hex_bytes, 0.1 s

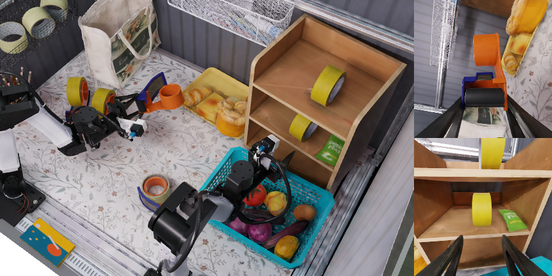R 206 1033 715, 71 -8 70, 70 0 -71, 63. L -225 1091 924, 73 -1 68, 17 97 -17, 61. Camera 1248, 0 81 59, 100 1 0

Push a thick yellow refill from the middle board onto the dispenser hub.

8008008008008008004AD7FF7F6801800800800C8D
